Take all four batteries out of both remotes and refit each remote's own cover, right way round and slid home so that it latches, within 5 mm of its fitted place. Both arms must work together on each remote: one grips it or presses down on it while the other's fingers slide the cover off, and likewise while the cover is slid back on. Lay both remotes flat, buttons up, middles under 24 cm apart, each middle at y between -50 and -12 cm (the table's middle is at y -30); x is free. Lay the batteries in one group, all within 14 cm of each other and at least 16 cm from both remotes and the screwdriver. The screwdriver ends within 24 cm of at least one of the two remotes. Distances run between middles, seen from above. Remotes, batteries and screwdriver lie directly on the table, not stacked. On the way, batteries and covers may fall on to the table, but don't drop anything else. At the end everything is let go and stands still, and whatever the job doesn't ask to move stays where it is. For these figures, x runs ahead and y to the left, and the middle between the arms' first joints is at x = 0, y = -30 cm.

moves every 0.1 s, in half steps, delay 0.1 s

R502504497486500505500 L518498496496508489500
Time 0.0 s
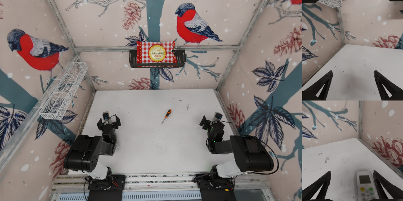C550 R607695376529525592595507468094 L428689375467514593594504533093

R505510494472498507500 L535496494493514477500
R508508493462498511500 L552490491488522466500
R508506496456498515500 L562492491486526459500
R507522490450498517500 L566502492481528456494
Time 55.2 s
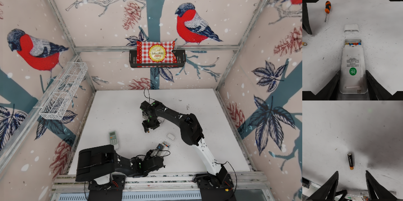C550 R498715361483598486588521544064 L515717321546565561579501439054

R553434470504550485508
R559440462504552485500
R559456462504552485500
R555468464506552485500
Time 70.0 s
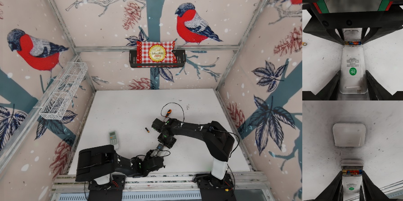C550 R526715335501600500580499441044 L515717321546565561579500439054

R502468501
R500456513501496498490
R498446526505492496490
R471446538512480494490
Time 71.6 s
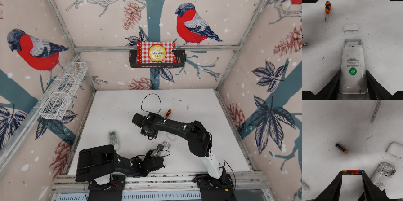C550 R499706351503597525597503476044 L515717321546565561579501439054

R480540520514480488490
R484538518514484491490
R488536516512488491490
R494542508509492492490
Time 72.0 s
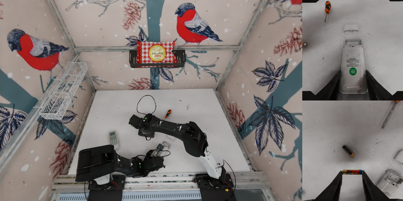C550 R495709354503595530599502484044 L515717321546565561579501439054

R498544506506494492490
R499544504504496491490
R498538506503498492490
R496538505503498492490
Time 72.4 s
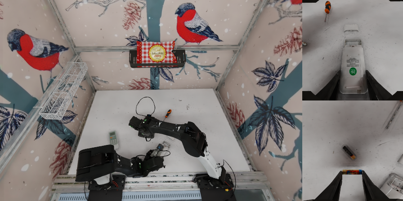C550 R495712354503595532599501487044 L515717321546565561579501439054

R499540504503498492490
R500538503503498492490
R502534501503498492490
R502530501503498492490
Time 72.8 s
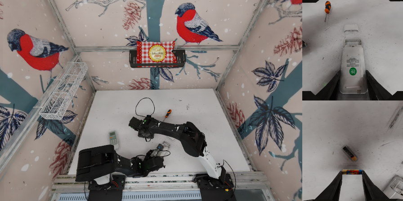C550 R495714354503595532599501487044 L515717321546565561579501439054

R502526501503498492490
R502526501503498492490
R502526501503498492490
R503522500502498494490
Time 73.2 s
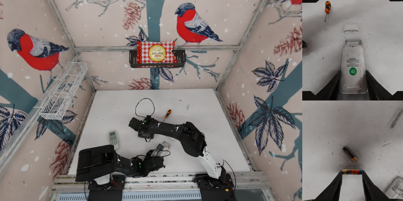C550 R494715354504594533599501487044 L515717321546565561579501439054

R503514500
R502504501
hold
R499498502500500500514
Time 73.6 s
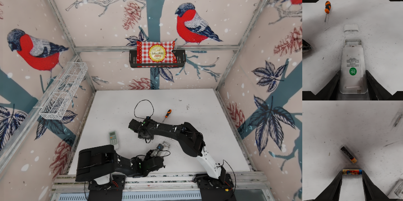C550 R495718354506594533599499488044 L515717321546565561579501439054

R500500500500500500512
R500500500500500500509
hold
hold
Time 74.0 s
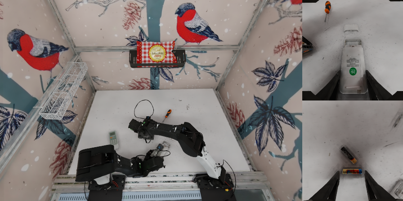C550 R495718354506594534599498488055 L515717321546565561579501439054

hold
R498480493497502500500
R497460488497504500500
R518438486490514503525
R538424489487524508525
R549424492483526510513
R563424493482530514500
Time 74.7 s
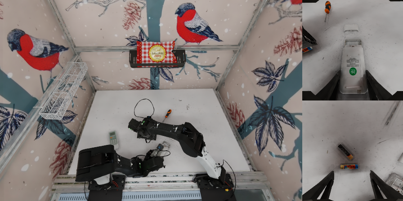C550 R497714352509595530599495484079 L515717321546565561579501439054

R579430495481532516500
R593446490479532514500
R565460487483524512500
R561470486482524514500
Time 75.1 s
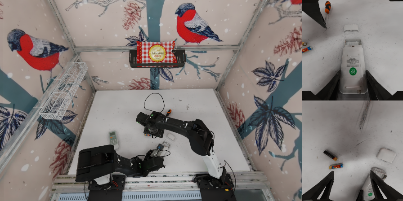C550 R510707354510597522595497470079 L515717321546565561579501439054

R565476487482524517500
R582478484480528517500
R556472492487524518500
R550476497488524519500 L500500500500500500514
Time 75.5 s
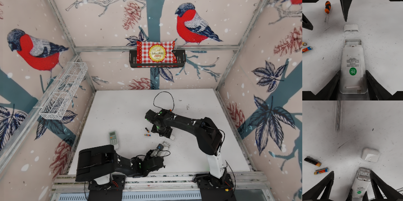C550 R522708353511599513591495460079 L515717321546565561579501439054

R546488492487522518500
R552496487485522516500
R540490493488520516500 L500500500500500500490
R526490495492518517500 L499500502500500500490
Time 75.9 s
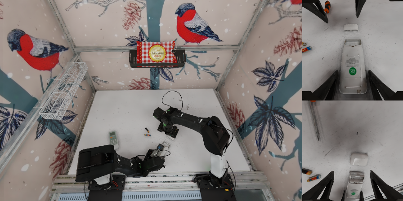C550 R531709352509599506587495451079 L515717321546565560579500439065

R518492493492514517500 L499500502500500500494
R516496492494514515500
R513494492494514515500
R509490494495512514500
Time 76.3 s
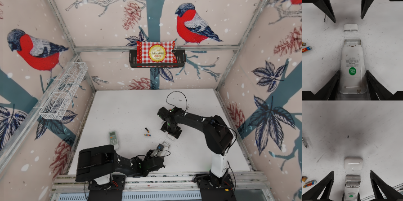C550 R536712352507600502584495446079 L515717321547565560579500438058

R502488494498510513500
R496490495499508512500
R498494493497508510500
R496496495497508510500
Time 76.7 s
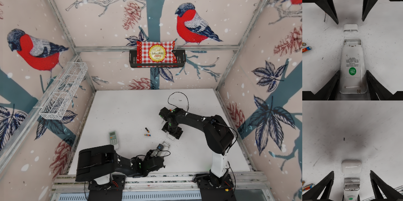C550 R537714352506600500583495444079 L515717321547565560579500438058

R499494494497508510500
R499492494496506509500
R499490494497506508500
R498488493497506508500
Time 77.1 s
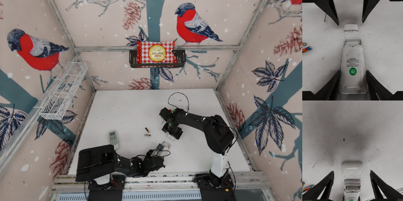C550 R537715352505600501582496444079 L515717321546565560579500439058

R498488493497506508500
R499488492497506508500
R500488493497504508500
R501488496498504506500
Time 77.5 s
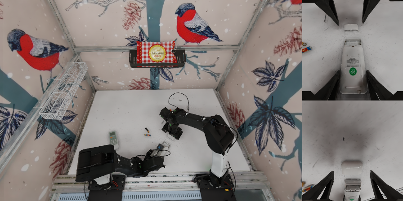C550 R537715352503600499582497442079 L515717321546565560579500439058

R498488499
R498492499
hold
hold
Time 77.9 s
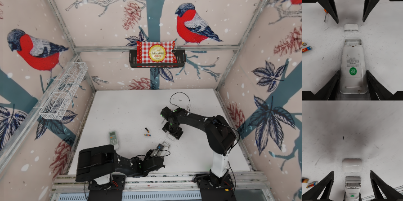C550 R537713352501600499581499441079 L515717321546565560579500439058

R500508500
R500516500
R500520500
R500524500 L500500500500500500482
R499526502 L501500498500500500482
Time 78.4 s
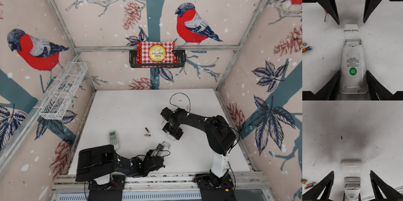C550 R537714351501600499581499441079 L515717321546565560579500439056

R499524502 L501500498500500500486
R499526502 L500500500500500500486
R499526502 L500500500500500500486
R500526500
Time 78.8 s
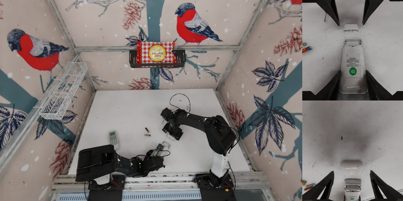C550 R537715351500600500581500441079 L515717321546565560579500439054

R500526500
R500524500
R501524498
R501524498
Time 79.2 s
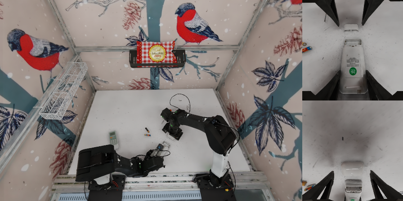C550 R536716352499600500581501441079 L515717321546565560579500439054

R502524497
R502522497
R502516497
R501508498
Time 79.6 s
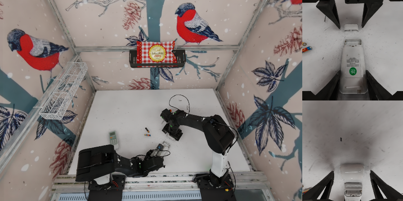C550 R537718351501600499581499441079 L515717321546565560579500439054

R502502501
hold
hold
hold
R500500500501500498465
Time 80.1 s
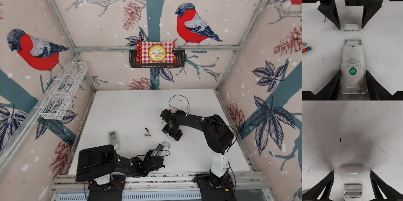C550 R537719351501600499581499441079 L515717321546565560579500439054

R500500500501500498465
R502500501501500498481
R503500502501500498491
R502500501501500498491
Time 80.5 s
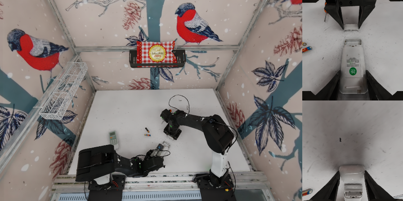C550 R537719351501600499581499441053 L515717321546565560579500439054

R502500501501500498491
R502490501
R502480501
R502468501
R499454502
R493454490502500504490
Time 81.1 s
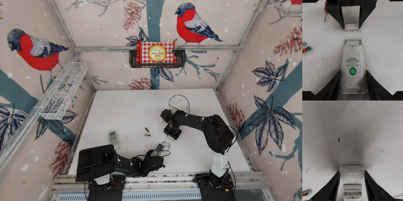C550 R537719351502600498581497441053 L515717321546565560579500439054

R486456479507500508490
R481460463509500512490
R476466452510500513490
R476472459510502513490
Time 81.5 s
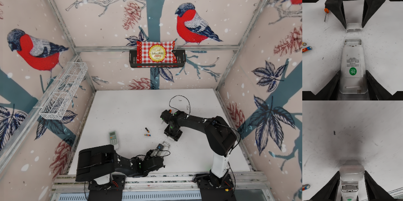C550 R537716346502600498581497441053 L515717321546565560579500439054

R471478473509504514490
R469480484509504514490
R470482487508502513490
R470480487508502513490
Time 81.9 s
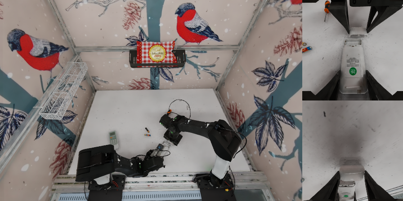C550 R535716341500600500580500441053 L515717321546565560579500439054

R474478491508502513490
R475480493506502512490
R472480491506500512490
R466482489505498514490
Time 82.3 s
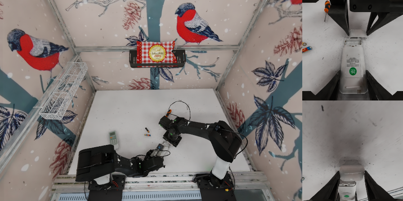C550 R534716340500600502579502439053 L515717321546565560579500439054

R464484488505496514490
R467482487502496514490
R468482489501494516490
R470480487501494516490
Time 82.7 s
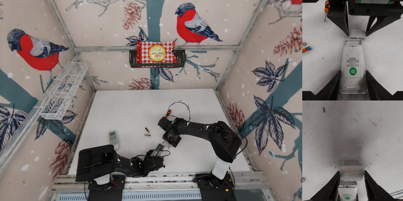C550 R534717340501600505578503438053 L515717321546565560579500439054

R470480487499494514490
R470480487499494514490
R470480487499494514490
R470480487499494514490
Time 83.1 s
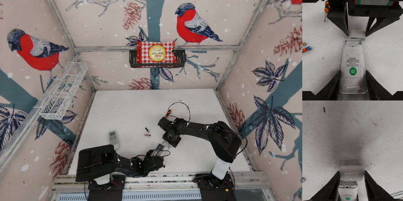C550 R534717340501600506578503438053 L515717321546565560579500439054

R472482487498494513490
R476490485496494512490
R492496497498498506490
R509500512
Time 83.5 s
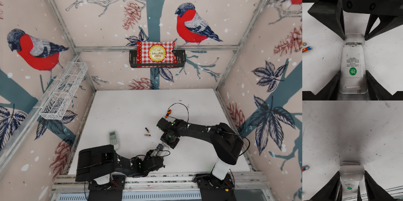C550 R528714337493600504580508441053 L515717321546565560579500439054

R513502512
R513502510
R511502508
R508502506
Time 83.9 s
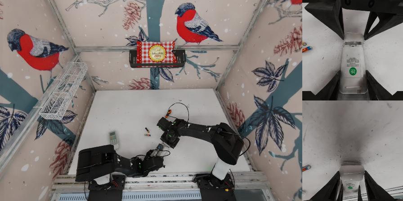C550 R528714337492600504580509440053 L515717321546565560579500439054

R508502503
R506502502
R506502502
R505500504
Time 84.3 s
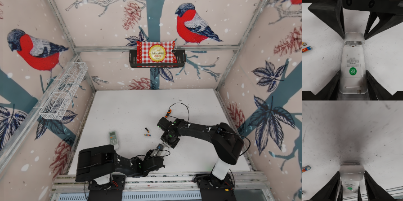C550 R529714337492600504580509440053 L515717321546565560579500439054

R503500502
hold
hold
hold
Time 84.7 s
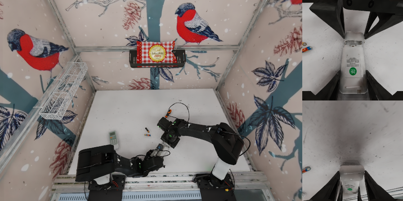C550 R529714338493600505580508440053 L515717321546565560579500439054

R503504502
R505506504498504499490
R505508504
R500510503
R499512502
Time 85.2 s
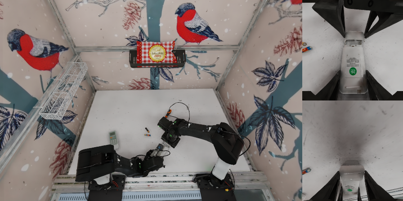C550 R530714338493600505579508440054 L515717321546565560579500439054

R499514502
R496514502
R496514502
R492512507
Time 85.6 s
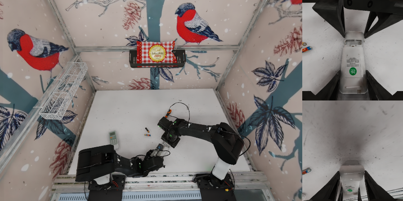C550 R530715338493600505579509440054 L515717321546565560579500439054

R488512509
R487514510
R482512514
R481508516
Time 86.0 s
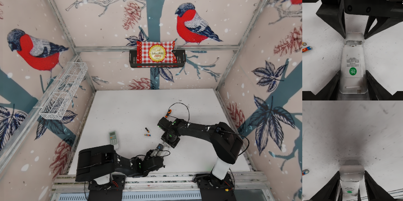C550 R530716338494600504579507439054 L515717321546565560579500439054

R482506514
R487508510498502499490
R490510507496502495490
R491510506495502494490
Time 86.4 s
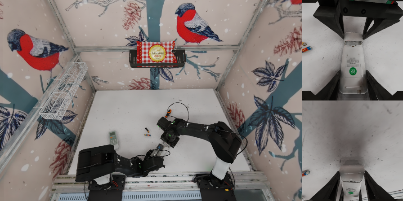C550 R529716339494600504579507439054 L515717321546565560579500439054

R496510502492502491490
R497508500492502491490
R498506499491502488490
R498506499493502492490
